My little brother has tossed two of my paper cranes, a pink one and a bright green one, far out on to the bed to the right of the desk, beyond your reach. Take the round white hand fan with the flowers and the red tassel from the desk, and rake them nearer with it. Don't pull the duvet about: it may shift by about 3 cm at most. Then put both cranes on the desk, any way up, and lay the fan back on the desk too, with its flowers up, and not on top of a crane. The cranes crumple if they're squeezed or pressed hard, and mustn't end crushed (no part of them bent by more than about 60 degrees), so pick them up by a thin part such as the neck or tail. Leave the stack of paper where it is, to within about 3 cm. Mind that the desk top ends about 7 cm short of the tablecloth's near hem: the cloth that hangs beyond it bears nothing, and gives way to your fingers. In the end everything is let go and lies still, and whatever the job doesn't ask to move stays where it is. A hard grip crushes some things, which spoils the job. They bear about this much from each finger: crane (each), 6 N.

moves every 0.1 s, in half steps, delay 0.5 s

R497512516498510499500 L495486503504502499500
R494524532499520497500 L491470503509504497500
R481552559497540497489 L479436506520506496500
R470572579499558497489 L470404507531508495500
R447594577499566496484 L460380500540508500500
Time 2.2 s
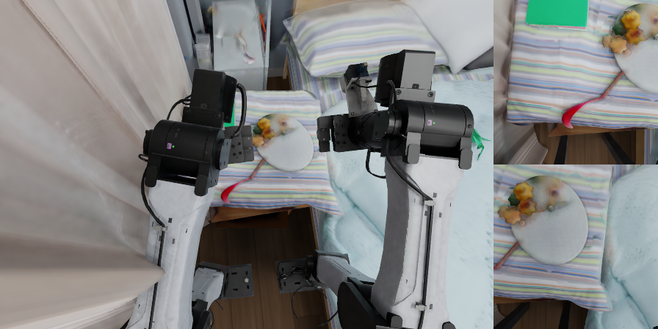C567 R551617319495587549599500511094 L485618312496588547600499509094

R431602568504570495489 L453376491542506506500
R415604548513570494484 L458388482537504510500
R408600537521570492490 L461400477532504511500
R404596517532568492484 L474426477524504510500
R403592506540566492489 L480448479518502508500
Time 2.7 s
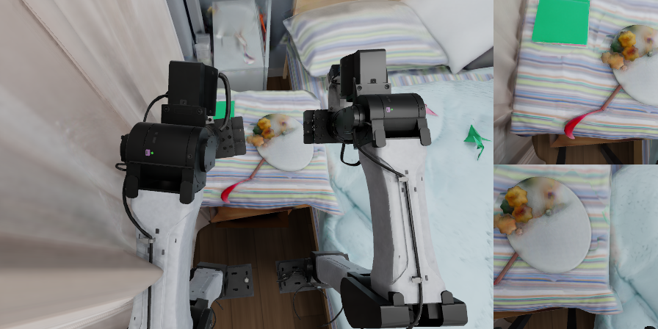C567 R544626327503589545600498498082 L481608314498583556600497509094

R405592481546558494484 L493472483509504505500
R408590466550550495490 L499480489508504503500
R428578451546540496488 L503484492506504502500
R445566448541530497492 L503488492
R471542459532522498493 L501488492
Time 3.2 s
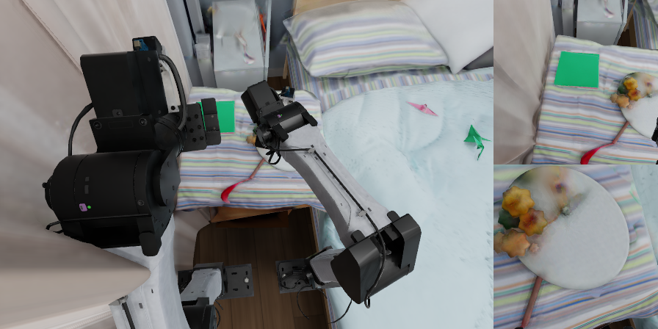C567 R521651332522588543595492469057 L471589313493568573599499511094

R490528467525516495500 L501488492
R505510485518514496500 L501488492
R514502496513510494500 L502490494
R519498500509508490500 L501492498
R519498500506504489500
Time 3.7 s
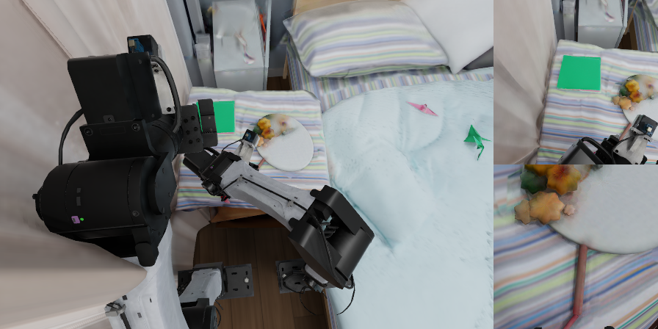C567 R500671321532577555588497452037 L471588312493566574600500509094

R520498498504504489500
R520500498504502489500
R518500497502502488500
R514500496501500490500
R508500496500500494500
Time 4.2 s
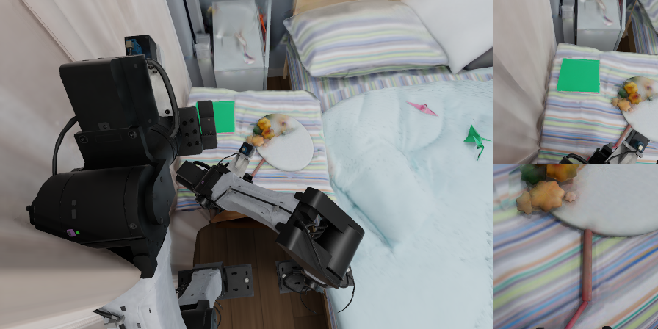C567 R497673318533574559585504447035 L471586311493565576600500509094

R503498497
hold
hold
hold
hold
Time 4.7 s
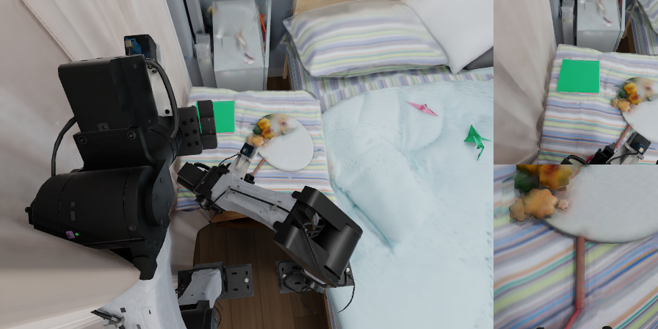C567 R499673318537571560584502446035 L471586311493564576600500508094

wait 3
R489516515504500508500
R479530533510500516500
R488558542508500513500
R500576546506500508500
R510572539
R509560530503498503500
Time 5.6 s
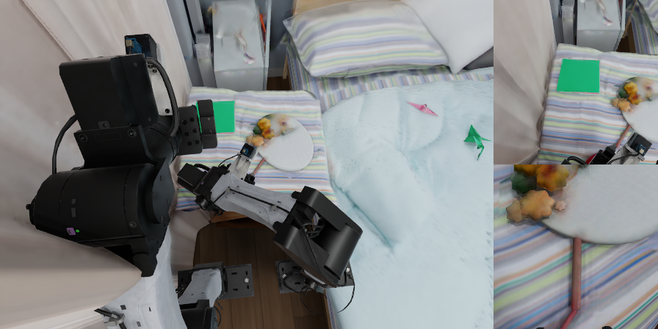C567 R500673318538571560584501446035 L471586312493565576600500508094

R501544523503496505500
R496538520503496505500
R503536511498498499500
R511536504495498496500
R509526503
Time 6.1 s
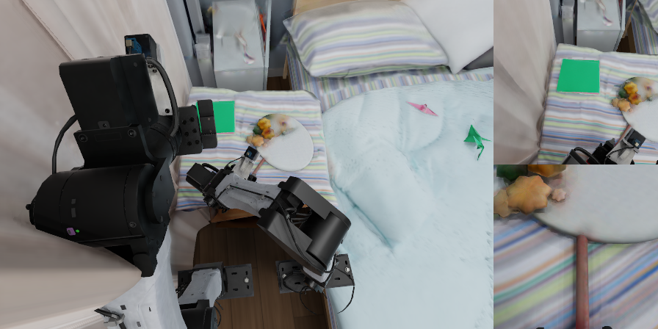C567 R502685322538570560583503445035 L471586312493565576600500508094

R507514504
R499506508
R497504508
R499504508
R500504506
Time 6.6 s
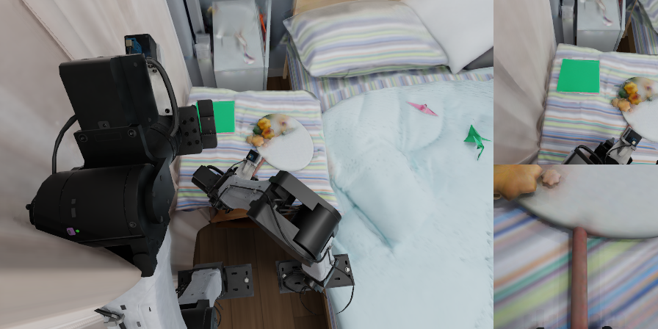C567 R504693323538570560584501445035 L471586312493565576600500508094

R498504506
R497504501
R498504499
hold
hold
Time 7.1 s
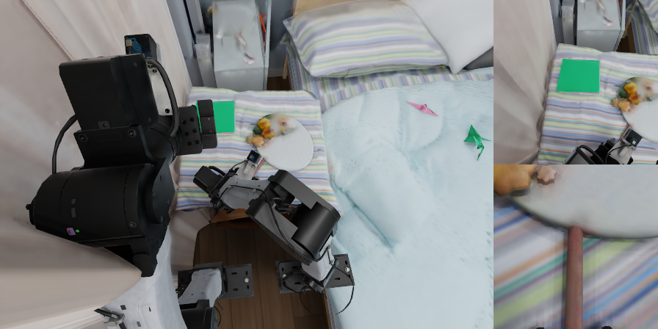C567 R504693323538570560584501445035 L471586312493565576600500508094

hold
R501502498497500501465
R501502498497500501465
R501502496498500499486
R501502496498502499491
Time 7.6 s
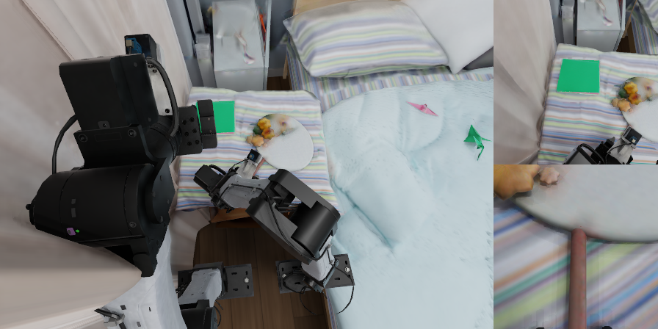C567 R504694324538570560584501446035 L471586312493565576600500508094

R503502497498502499491
R501502496498502499491
R503502497
R503502497
R503502497
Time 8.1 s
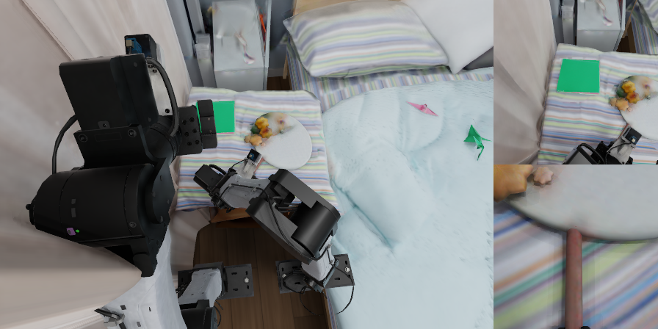C567 R504694324537570560584501446011 L471586312493565576600500508094

hold
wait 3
R513478500506500489491
R523452501511500480491
R510416528527498488491
R489380559546496500491
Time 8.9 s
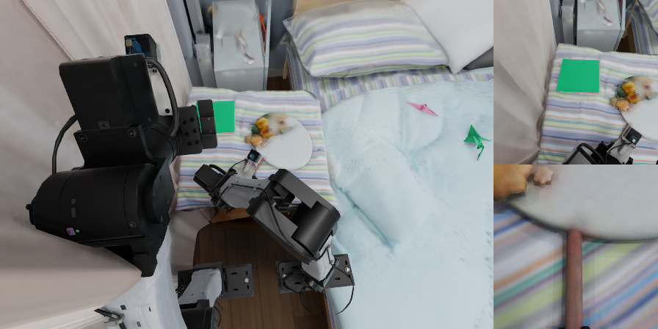C567 R504694324538571560584501446011 L471586312493565576600500508094

R507360601552496509491
R535352631554498509491
R583360639548504501491
R609370631543504491491
R619378613539502485491
R621378605539502485491
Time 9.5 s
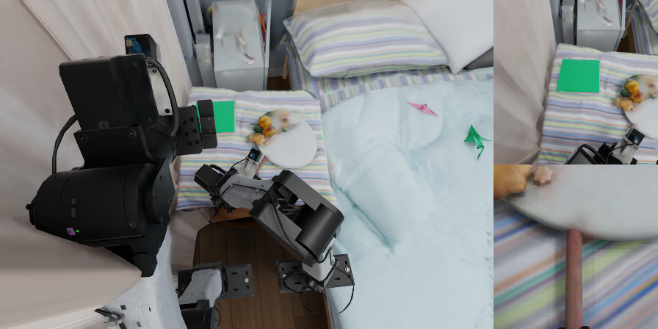C567 R506689325541568562584498446011 L471586312493565576600500508094

R624382596537500489491
R626386590537500489491
R631392581537500491491
R634396578539498490491
R639400569539498490491
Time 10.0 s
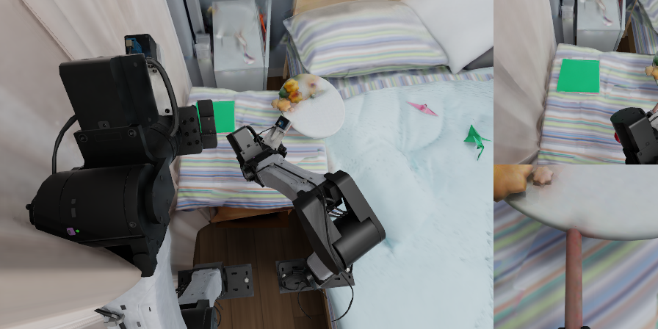C567 R528673346546558568580505441011 L471586312493565576600500508094

R641402563542496488491
R644408554540496486491
R646416548541496484491
R648422536538496481491
R649416528539496477491
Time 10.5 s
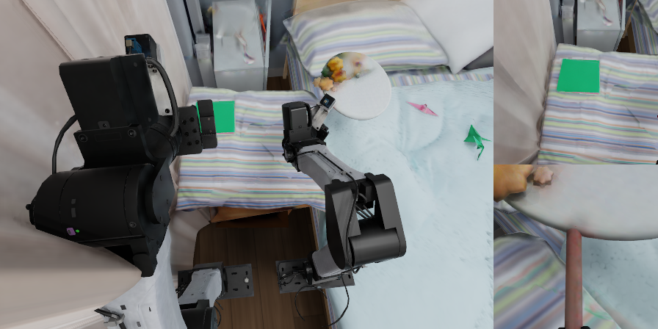C567 R559666358554551567576505435011 L471586312493565576600500508094

R651402516541494471491
R651390510543494466491
R651382497542494461491
R649378488540496456491
R644380472535498452491
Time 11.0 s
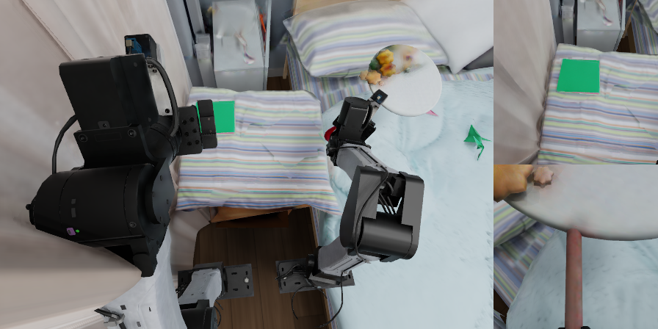C567 R593665360559546566572508431011 L471586312493565576600500508094

R640384460531500451491
R619392457526500454491
R602396458523502455491
R576402473520500458491
R559404481517500461491
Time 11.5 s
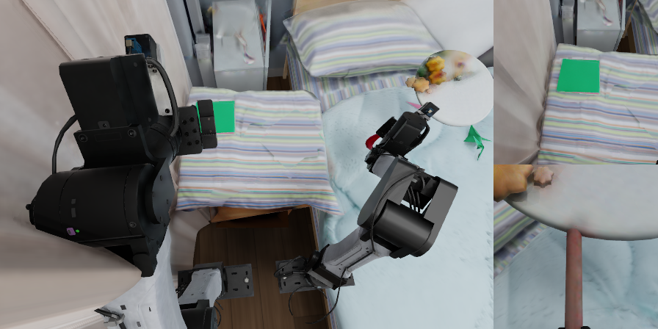C567 R625665351565539566568508428011 L471586312493565576600500508094

R537402502518498464491
R523400514519496466491
R517400520519496466491
R514402521519496466491
R515402520519498466491
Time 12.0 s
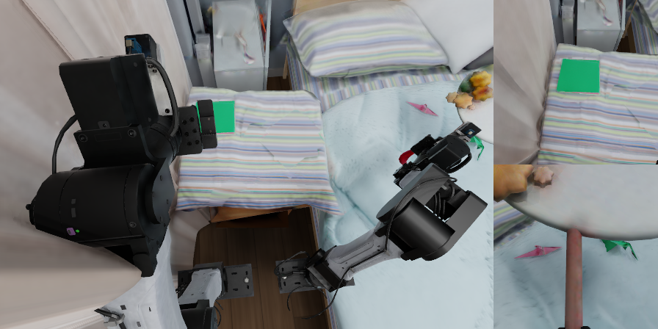C567 R647665337572533561564504423011 L471586312493565576600500508094

R515402518521498469491
R513408517520498471491
R511424512516500476491
R506438508515500480491
R503452503511500485491
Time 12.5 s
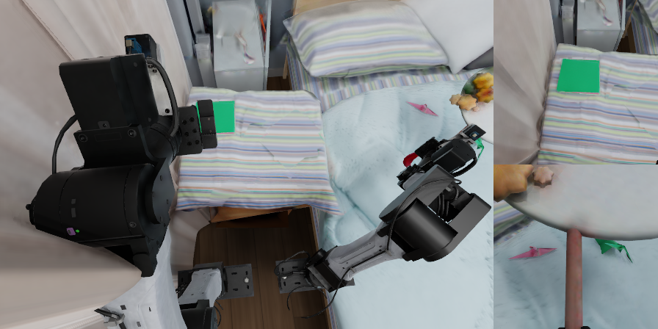C567 R649665336572532562564502424011 L471586312493565576600500508094

R502462501510500489491
R500474500506500494491
R498484499
R499492497
R499494497
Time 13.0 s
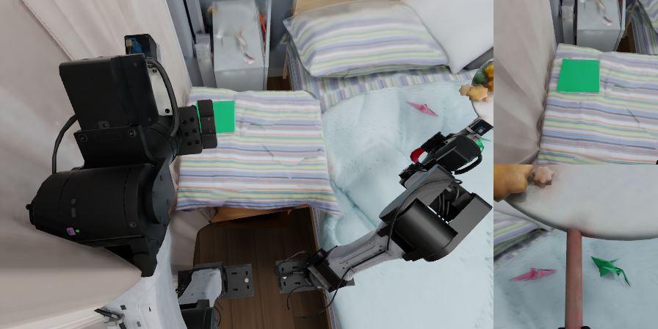C567 R651657338574522564565500424011 L471586312493565576600500508094

hold
R498504499
R498508499
R498508499
R498508499
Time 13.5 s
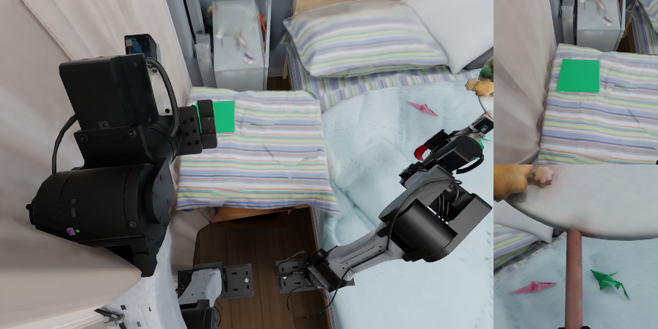C567 R651653338575516564565500424011 L471586312493565576600500508094

R498508499
R498508499
R498508499
R512508515507502511491
R527510528515502520491
R555510558532504538491
R578522583546504553491
R590540599556504567491
R590552603562504575491
R583558601564504580491
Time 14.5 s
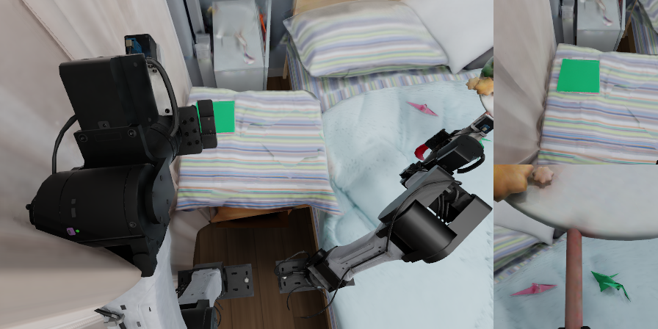C567 R652652338575515564565502424011 L471586312493565576600500508094

R577558597566504581491
R567562591565502583491
R559568589565502583491
R549578581565502585491
R542586577564502586491
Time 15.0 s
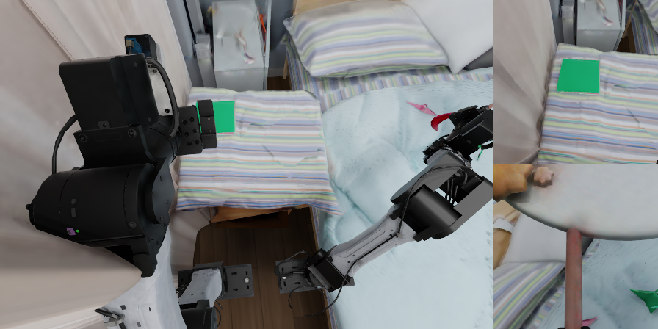C567 R669647355573512567557543430011 L471586312493565576600500508094

R531588567562500586491
R525588559561500583491
R515582545552500572491
R509572537544500563491
R502566526532498549491
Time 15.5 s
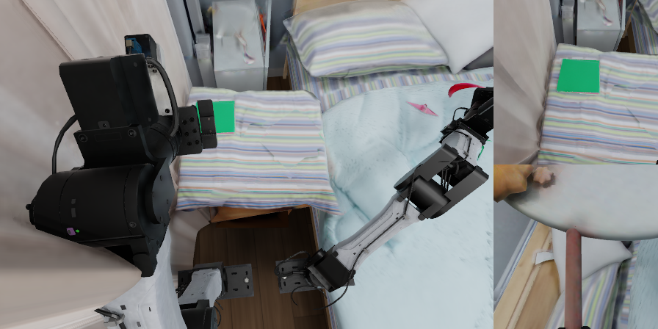C567 R684649372570510571528587460011 L471586312493565576600500508094

R498556520525498538491
R496554513512498527491
R496550511504500518491
R497548509501500511491
R497548509497500508491
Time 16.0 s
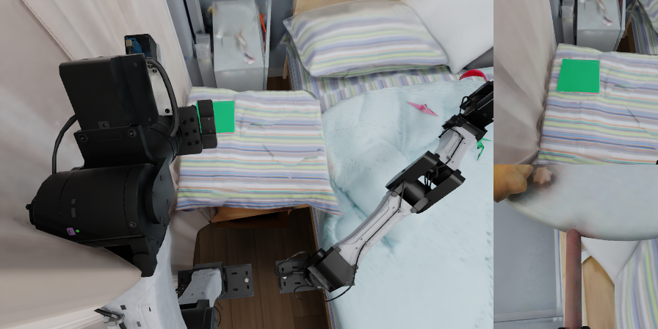C567 R690654381566509574490599497011 L471586312493565576600500508094

R497550509496500507491
R497550508496500505491
R496546505494500504491
R497534503
R500520500
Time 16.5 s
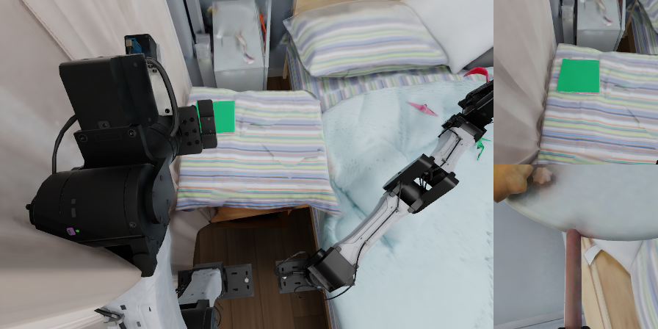C567 R690655382565509575479598507011 L471586312493565576600500508094

R503506499
R503502499
hold
R503494499
R501490498
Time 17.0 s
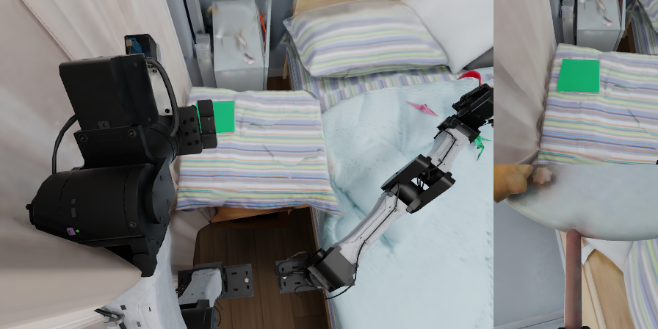C567 R689661384564512576476597505011 L471586312493565576600500508094

R501488498
R501490498
R501490498
R501490498
R501490498
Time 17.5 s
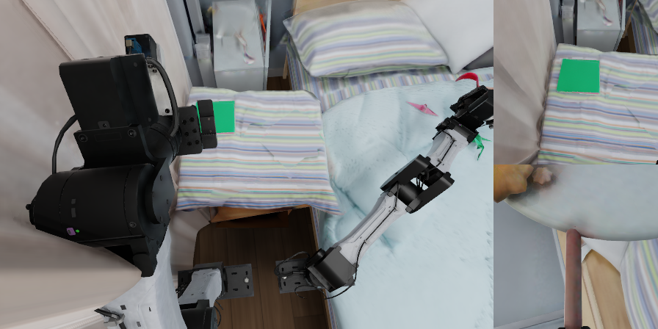C567 R689663384564513576476597505011 L471586312493565576600500508094

R501490498
R500488500
R500482500
R502496501505500497491
R504514501507500498491
R506538502507500498491
R506566502506500500491
R504600501505500504491
R503622499501500509491
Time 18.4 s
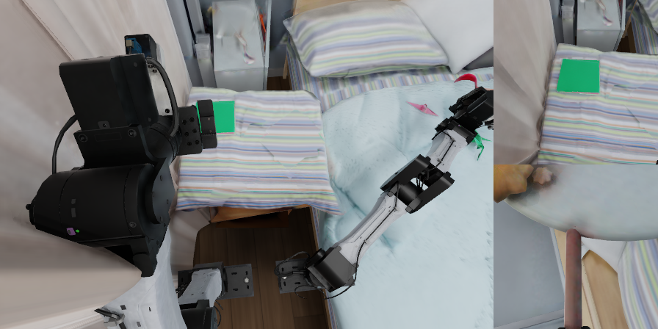C567 R689664384564513575476597504011 L471586312493565576600500508094

R514608482500508513491
R530584466499516515491
R547546448502522513491
R560530433504528512491
R567526423506534513491
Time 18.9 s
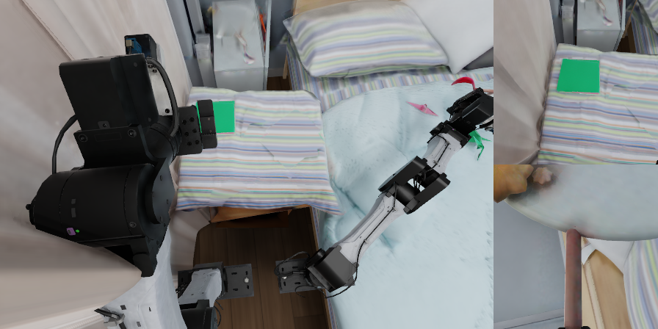C567 R689668384565508576479598507011 L471586312493565576600500508094

R566524421507536511491
R562530421506540513491
R555534423506540515491
R551536422505544516491
R548536417502548520491
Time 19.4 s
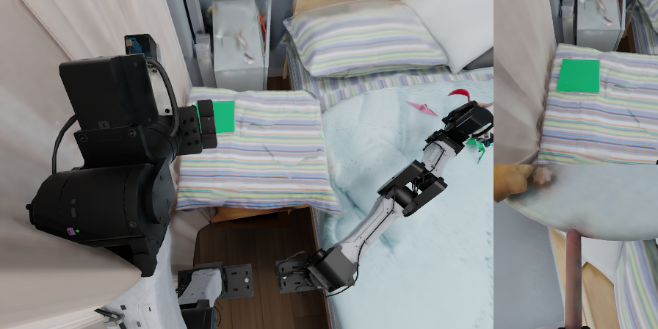C567 R694677378570512571475597508011 L471586312493565576600500508094

R545534409501554521491
R542530404499556523491
R535520400500558519491
R531508399499560516491
R524498396498562512491
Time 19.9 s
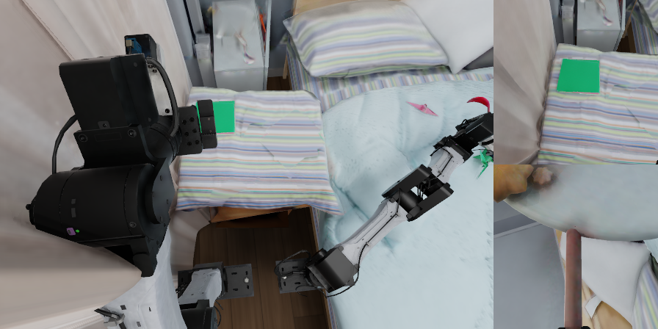C567 R705678365583512554475595517011 L471586312493565576600500508094

R517498390496566511491
R510492392494562511491
R504482398495558509491
R491474413495542509491
R478466425497528508491
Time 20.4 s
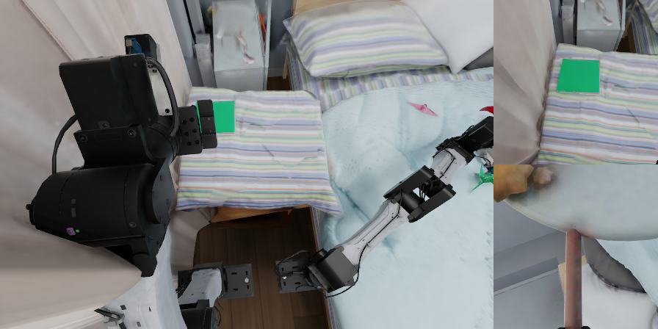C567 R711682351594519527474594523011 L471586312493565576600500508094

R458468429501518504491
R450458433507514498491
R444466433508512494491
R442472433508510494491
R440476432508508494491
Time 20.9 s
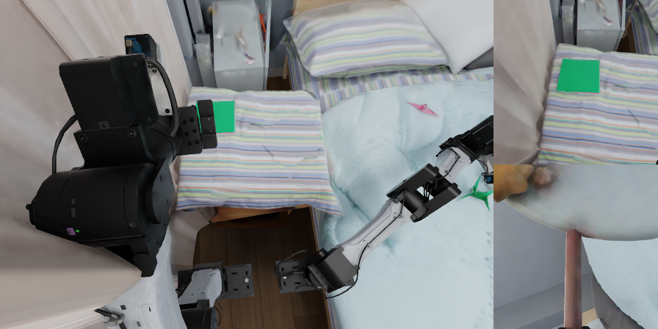C567 R711683337597525498476594525011 L471586312493565576600500508094

R440476432508508494491
R442474434509508492491
R441474436509508492491
R438478438508508494491
R439484436507506498491
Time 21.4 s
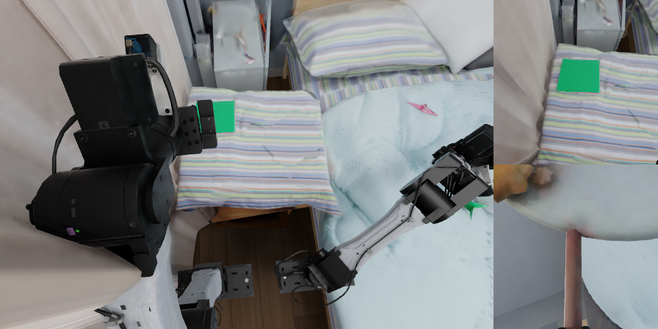C567 R698682325595530494472593523011 L471586312493565576600500508094

R449488443504506499491
R459494451504506501491
R480496470504506501491
R490500484504506501491
R499500491
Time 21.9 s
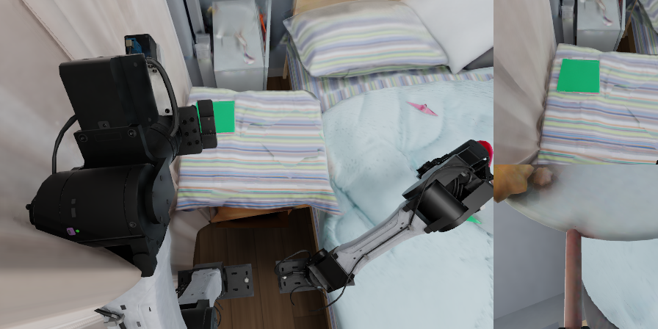C567 R683681313595529494473593524011 L471586312493565576600500508094

R499502489
R499502489
R499504491
R499504491
R499504491
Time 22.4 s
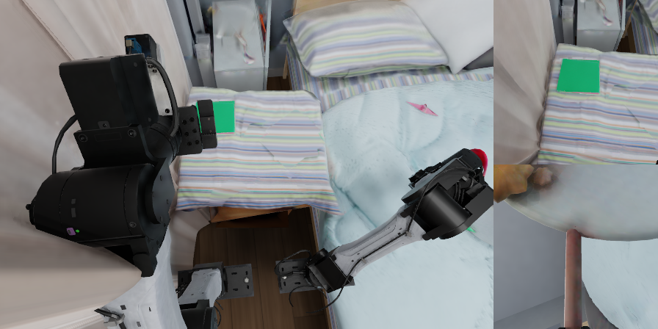C567 R677680307595529493473593524011 L471586312493565576600500508094

R499502491
R498502493
R500500494
hold
hold
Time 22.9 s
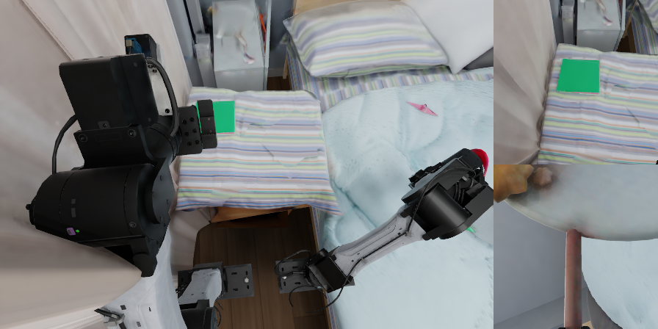C567 R677680307595529493474593526011 L471586312493565576600500508094

hold
hold
hold
R510490509497498503491
R520478517496498505491
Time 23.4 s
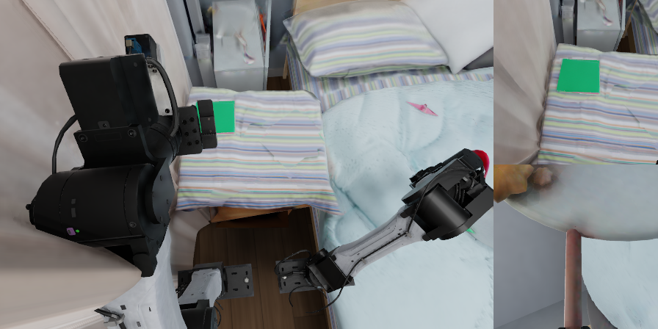C567 R677680305595530491473593526011 L471586312493565576600500508094

R524450523493498508491
R526426523492498510491
R523380533496496507491
R520348542499492502491
R519360588504482495491
R519390628505472491491
R509456671504460495491
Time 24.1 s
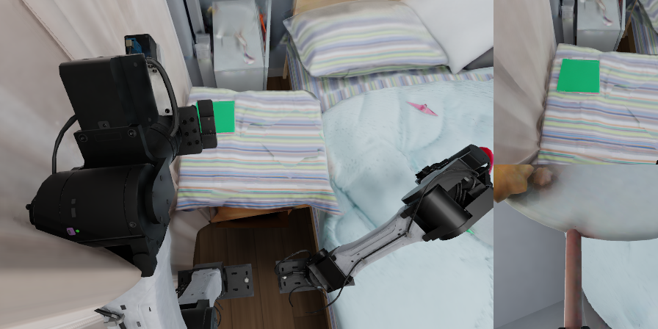C567 R679677307594532490471592525011 L471586312493565576600500508094

R501514694498454499491
R493566700492452506491
R488584696490452505491
R474572694491452501491
R464552692497452497491
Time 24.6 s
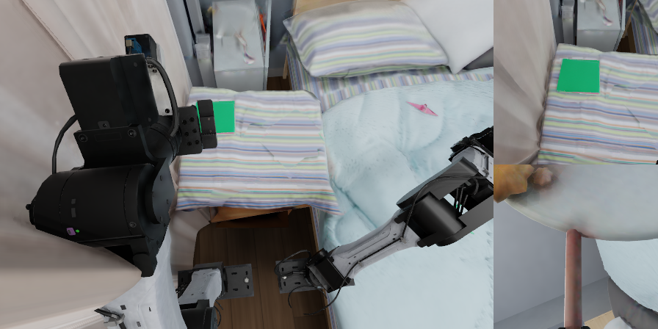C567 R686643319597524497478593530011 L471586312493565576600500508094

R450542690498452493491
R438544688499450491491
R423556681498450493491
R415564676498450493491
R403568666499452491491
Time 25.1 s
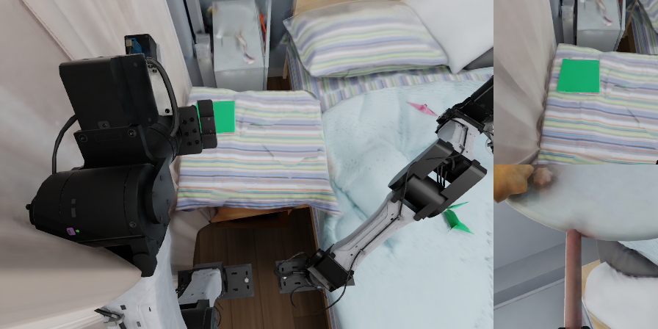C567 R684647355595521522473593525011 L471586312493565576600500508094

R395568659499452491491
R397564634497456491491
R403556615499460491491
R422550584497470491491
R441542565499476491491
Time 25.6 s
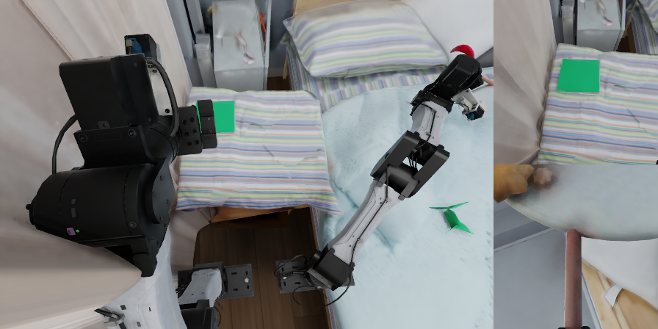C567 R672649388587514548473594522011 L471586312493565576600500508094

R462538540497482495491
R476536528497486497491
R484536518495490496491
R486534518495490496491
R486536516495492496491
